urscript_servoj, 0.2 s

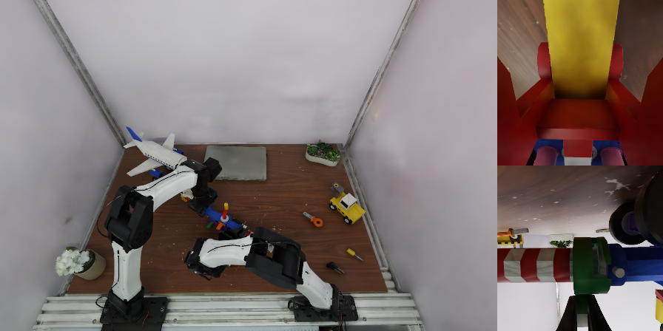R joints 74 124 83 -82 63 -54, 230 -44 101, 80 -47 -37, 51 86 1, 11. L joints -31 118 93 -66 0 -88, 335 110 61, 0 1 -100, 85 -53 -1, 52. Camera -120 -53 896, 63 -1 -78, -1 -100 1
servoj([1.2883, 2.1696, 1.4541, -1.4249, 1.1039, -0.9395]) # right
rq_move(224) # right
servoj([-0.5340, 2.0668, 1.6222, -1.1509, -0.0083, -1.5332]) # left
rq_move(116) # left

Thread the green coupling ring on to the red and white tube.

servoj([1.2797, 2.1815, 1.4909, -1.4043, 1.1028, -0.9612]) # right
rq_move(255) # right
servoj([-0.5330, 2.0668, 1.6222, -1.1510, -0.0084, -1.5332]) # left
rq_move(153) # left
